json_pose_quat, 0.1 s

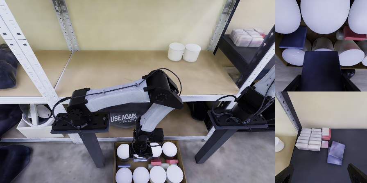R 274 -580 792, 84 0 -55, 1 -100 1, 95. L -37 77 178, -24 1 -97, 1 -100 -2, 70. Camera -316 121 974, 70 -5 -72, -4 -100 2
{"right": {"position": [0.274, -0.580, 0.792], "rotation": [0.001, 0.879, 0.004, 0.477], "gripper": 0.095}, "left": {"position": [-0.037, 0.077, 0.178], "rotation": [0.007, -0.993, -0.006, 0.118], "gripper": 0.070}}

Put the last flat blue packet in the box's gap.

{"left": {"position": [-0.036, 0.077, 0.178], "rotation": [0.007, -0.993, -0.006, 0.117], "gripper": 0.064}}
